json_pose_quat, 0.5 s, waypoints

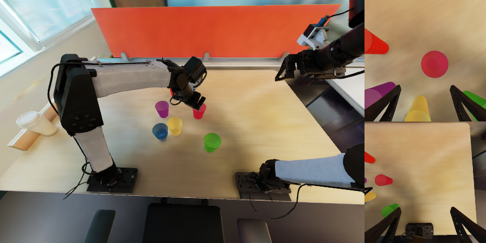R 274 -351 322, 47 0 -88, 0 -100 0, 95. L 330 -20 141, 39 -24 -89, -53 -85 -1, 95. Camera -86 -1 567, 58 4 -82, 4 -100 -2
{"right": {"position": [0.274, -0.351, 0.322], "rotation": [0.000, -0.971, -0.002, -0.241], "gripper": 0.095}, "left": {"position": [0.330, -0.020, 0.141], "rotation": [0.062, 0.933, -0.270, 0.230], "gripper": 0.095}}

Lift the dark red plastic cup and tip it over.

{"left": {"position": [0.335, -0.045, 0.126], "rotation": [0.071, 0.923, -0.296, 0.233]}}
